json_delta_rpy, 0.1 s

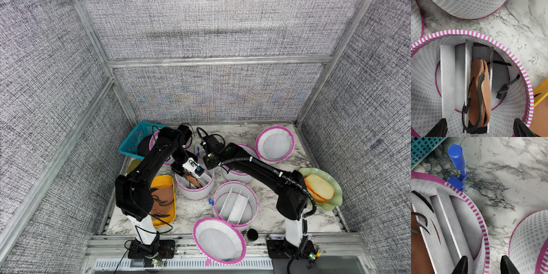R 359 41 166, 46 24 -86, 47 -88 1, 28. L 289 141 183, -11 -26 -96, -78 62 -8, 61. Camera -104 47 903, 64 2 -77, 0 -100 -2

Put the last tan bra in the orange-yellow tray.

{"right": {"position": {"x": 2.7, "y": 2.2, "z": -8.9}, "rotation": {"roll": 0.5, "pitch": -0.3, "yaw": -0.7}, "grip": 0.30}, "left": {"position": {"x": 1.5, "y": -0.9, "z": -6.4}, "rotation": {"roll": -0.2, "pitch": -0.6, "yaw": -0.3}, "grip": 0.68}}
